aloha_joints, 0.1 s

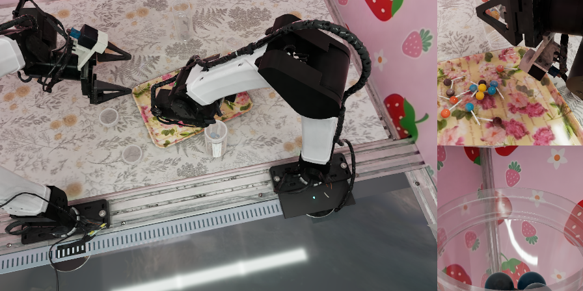R joints 60 107 62 -65 79 -66, 279 -150 143, 81 -55 -19, 57 82 6, 54. L joints -10 95 61 -42 68 74, 275 97 172, -8 -93 -35, -100 8 1, 94. Camera -146 -33 710, 35 -8 -93, -20 -98 1
[-0.182, 1.650, 1.060, -0.734, 1.194, 1.284, 0.99, 1.047, 1.861, 1.076, -1.129, 1.372, -1.159, 0.57]

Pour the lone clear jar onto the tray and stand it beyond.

[-0.182, 1.650, 1.060, -0.734, 1.194, 1.284, 1.00, 1.030, 1.839, 1.191, -1.220, 1.113, -1.011, 0.42]
